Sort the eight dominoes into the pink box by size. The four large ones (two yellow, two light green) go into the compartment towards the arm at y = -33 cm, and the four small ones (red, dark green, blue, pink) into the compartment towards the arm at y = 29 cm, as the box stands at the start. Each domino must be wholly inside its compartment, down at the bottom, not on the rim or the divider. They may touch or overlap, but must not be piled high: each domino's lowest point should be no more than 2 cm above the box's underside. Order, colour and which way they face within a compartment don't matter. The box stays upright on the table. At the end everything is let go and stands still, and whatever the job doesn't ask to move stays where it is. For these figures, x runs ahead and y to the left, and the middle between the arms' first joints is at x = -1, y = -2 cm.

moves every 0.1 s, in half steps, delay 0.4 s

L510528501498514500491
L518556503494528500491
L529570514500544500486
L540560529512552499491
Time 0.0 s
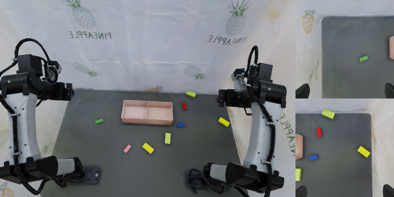C559 R586655346500589545600501497094 L409653351504589546600499495094

L543552533516556499486
L542550527516556501490
L546552521512558501486
L547558516510558501491
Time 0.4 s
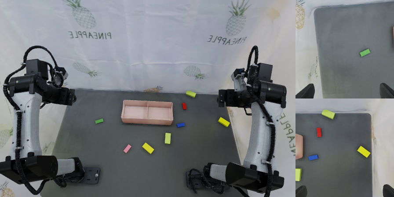C559 R586655346500589545600501497094 L410667351509592537598498482077

L547560516508558501486
L545566517506558502491
L545570517504558502486
L545578517502556502490
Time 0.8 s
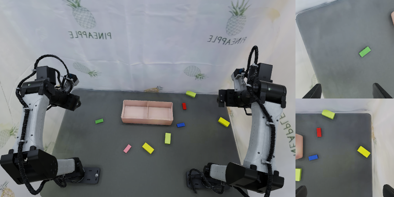C559 R586655346500589545600501497094 L414678353515593534591500459060

L545578515500556504495
L545578515502556504500
L545578513500556502500
L543580509500554502500
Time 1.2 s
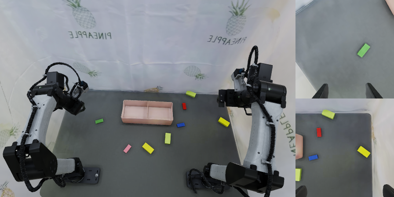C559 R586655346500589545600501497094 L418691353520594527578502438042

L533552508500540500500
L532546500500538500500
L530542496498534498500
L531550488494534498500
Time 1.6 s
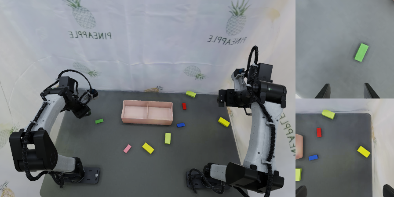C559 R586655346500589545600501497094 L423706355522596518559502419042

L527540486492526499500
L523532488494522498500
L521526490496520498500
L521530486494518498500
